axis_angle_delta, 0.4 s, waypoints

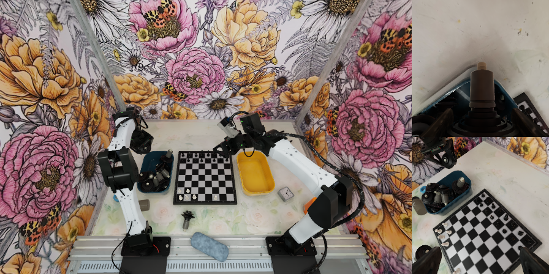R 352 -14 260, 36 68 -64, 78 -59 -20, 92. L 425 373 131, 10 -5 -99, 80 -59 11, 65. Camera -129 61 887, 64 -1 -77, 0 -100 1

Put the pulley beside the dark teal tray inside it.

right position: 0.0 0.0 0.0; rotation: -0.74 0.13 -0.66 0.6; gripper: 9.2
left position: -4.5 -3.5 -1.5; rotation: -0.89 0.40 0.21 19.4; gripper: 2.3
